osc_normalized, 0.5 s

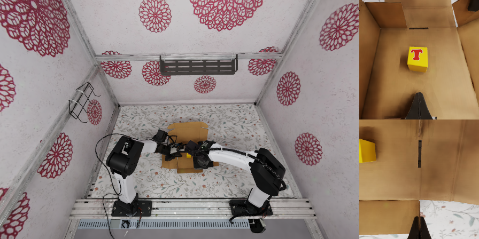R 206 -73 58, 14 -6 -99, 3 -100 7, 2. L 288 55 17, -2 -76 -64, -100 3 0, 0. Camera -126 41 891, 63 1 -78, -1 -100 -2

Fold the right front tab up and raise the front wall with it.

[0.029, 0.003, 0.000, 0.001, 0.102, -0.003, 1.00, 0.001, 0.000, -0.002, 0.002, 0.003, 0.000, 1.00]
